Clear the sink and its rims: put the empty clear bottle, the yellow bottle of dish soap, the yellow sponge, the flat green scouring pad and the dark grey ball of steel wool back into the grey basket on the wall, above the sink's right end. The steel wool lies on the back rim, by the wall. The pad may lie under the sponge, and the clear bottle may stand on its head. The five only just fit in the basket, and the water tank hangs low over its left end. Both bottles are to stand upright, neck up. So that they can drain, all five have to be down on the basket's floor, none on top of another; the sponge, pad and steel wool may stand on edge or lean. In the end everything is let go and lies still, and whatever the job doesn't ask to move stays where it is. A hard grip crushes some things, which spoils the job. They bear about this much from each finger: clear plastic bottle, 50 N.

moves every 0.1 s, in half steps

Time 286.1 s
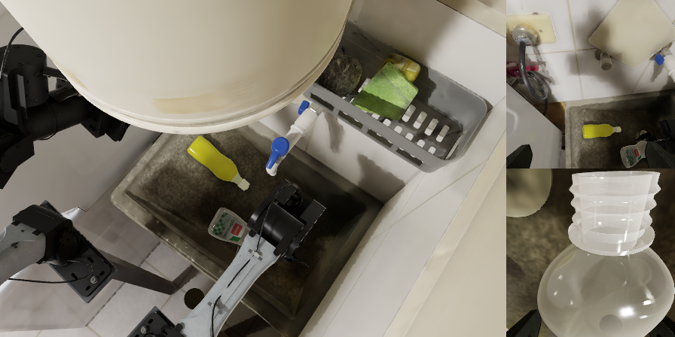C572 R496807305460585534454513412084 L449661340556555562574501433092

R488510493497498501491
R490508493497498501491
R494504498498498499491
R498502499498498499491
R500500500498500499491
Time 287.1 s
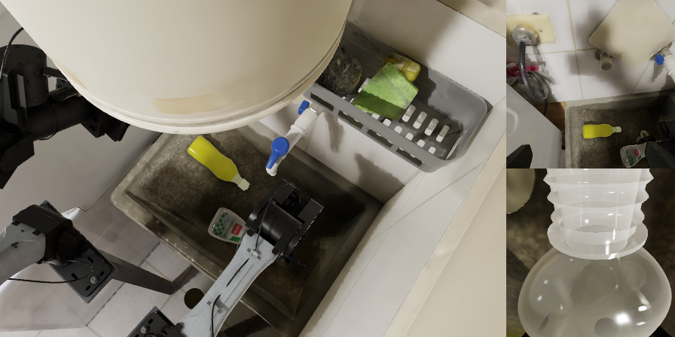C572 R494808304459585533455513412064 L449661340556555562574501433092

R501500498500500500495
R501500498500500500495
R501500498500500500506
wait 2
R501488498
R502476496
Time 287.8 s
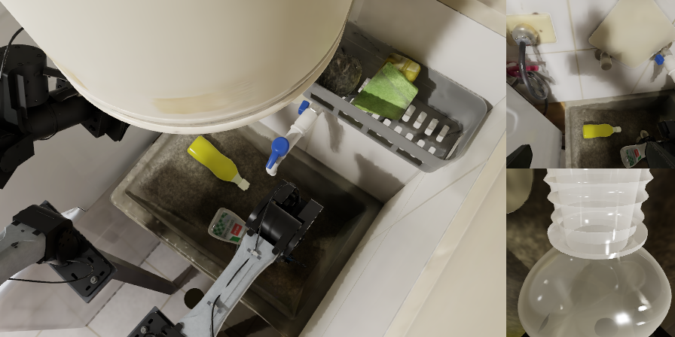C572 R494808304459585533455512412064 L449661340556555562574501433092

R504456495
R512434503
R534412521504496491500
R555400535507494483500
R574374534510490472500
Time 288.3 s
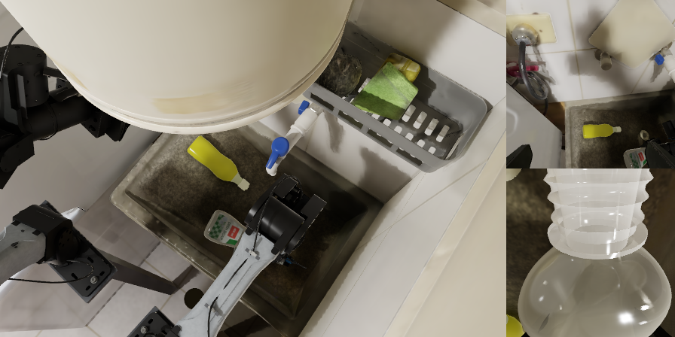C572 R494796301458586529457509410064 L449661340556555562574501433092

R581356524511486465500
R582344507510480461500
R580342497510476456500
R573342483509474454500
R567342477507472453500
